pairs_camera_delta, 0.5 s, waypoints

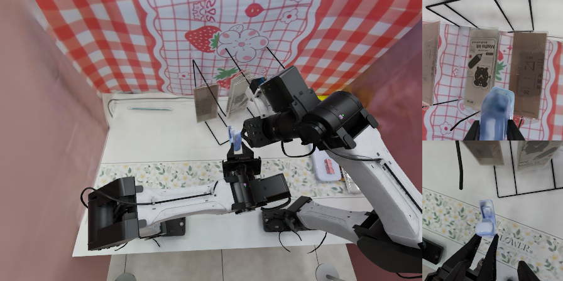R 108 -23 563, -33 6 94, 91 -25 34, 51. L 79 18 645, -4 -69 72, -99 10 5, 27. Camera 799, 1 -39 -92

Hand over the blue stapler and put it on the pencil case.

R: position x=-11 y=-1 z=+5 rotation rx=-1.2 ry=-2.4 rz=-1.1 grip=+1 | L: position x=-3 y=-3 z=-9 rotation rx=+1.9 ry=+0.0 rz=-0.6 grip=-6
